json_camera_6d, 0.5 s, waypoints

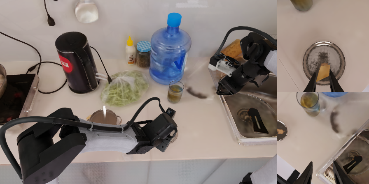R 321 -10 724, -23 41 88, 72 -53 44, 36. L 95 169 750, 38 10 92, 80 47 -38, 23. Camera 725, 0 -64 -77
{"right": {"position": [0.321, -0.010, 0.724], "rotation": [-0.651, -0.739, 0.173, 0.722, -0.533, 0.441], "gripper": 0.036}, "left": {"position": [0.095, 0.169, 0.750], "rotation": [0.466, -0.879, -0.100, 0.797, 0.466, -0.384], "gripper": 0.023}}

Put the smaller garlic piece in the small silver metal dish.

{"right": {"position": [0.322, -0.010, 0.724], "rotation": [-0.651, -0.738, 0.175, 0.723, -0.534, 0.438], "gripper": 0.037}, "left": {"position": [0.095, 0.178, 0.760], "rotation": [0.460, -0.882, -0.106, 0.797, 0.462, -0.389], "gripper": 0.018}}
